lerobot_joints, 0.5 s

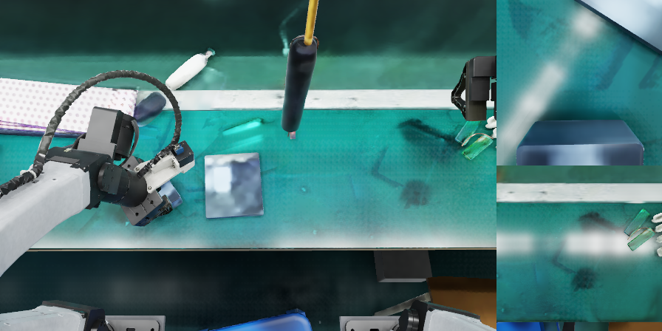R joints -13 76 98 -85 -6 -12, 270 -292 307, 45 0 -89, 1 -100 0, 93. L joints -10 82 37 -31 13 44, 243 169 18, 18 -27 -95, -82 -57 1, 55. Camera 3 -2 720, 40 1 -92, 0 -100 -1
{"right_j1.pos": -12.8, "right_j2.pos": 76.5, "right_j3.pos": 97.9, "right_j4.pos": -84.9, "right_j5.pos": -6.0, "right_j6.pos": -12.0, "right_grip.pos": 100, "left_j1.pos": -9.6, "left_j2.pos": 82.3, "left_j3.pos": 36.7, "left_j4.pos": -31.2, "left_j5.pos": 13.3, "left_j6.pos": 43.9, "left_grip.pos": 58}

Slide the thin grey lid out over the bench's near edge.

{"right_j1.pos": -2.9, "right_j2.pos": 70.2, "right_j3.pos": 88.9, "right_j4.pos": -84.7, "right_j5.pos": -2.3, "right_j6.pos": -9.2, "right_grip.pos": 100, "left_j1.pos": -9.3, "left_j2.pos": 81.0, "left_j3.pos": 39.5, "left_j4.pos": -35.6, "left_j5.pos": 14.2, "left_j6.pos": 45.2, "left_grip.pos": 82}
